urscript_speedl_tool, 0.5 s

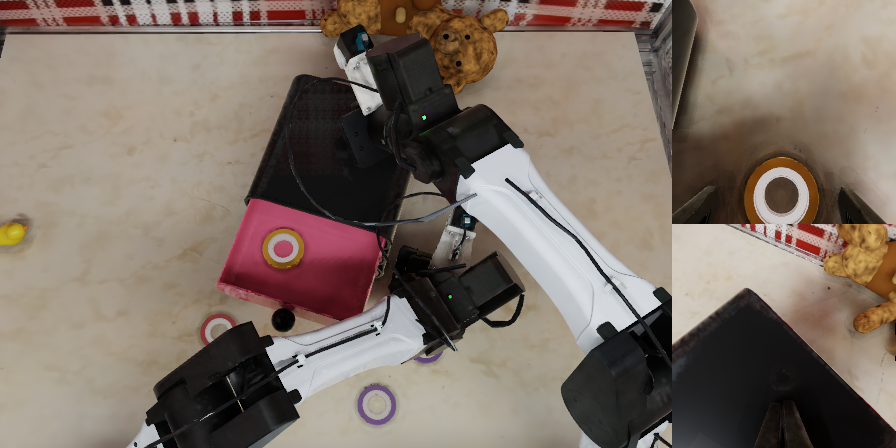R 38 688 424, -34 74 58, 86 0 51, 0. L 163 858 279, 17 77 62, 96 2 -28, 79. Camera 885, 1 93 37, 100 -1 0

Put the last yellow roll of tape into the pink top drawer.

speedl(in_tool([0.000, -0.001, 0.000, 0.00, 0.00, 0.00]), a=5) # right
rq_move(255) # right
speedl(in_tool([-0.001, 0.000, 0.001, 0.00, 0.00, 0.00]), a=5) # left
rq_move(22) # left
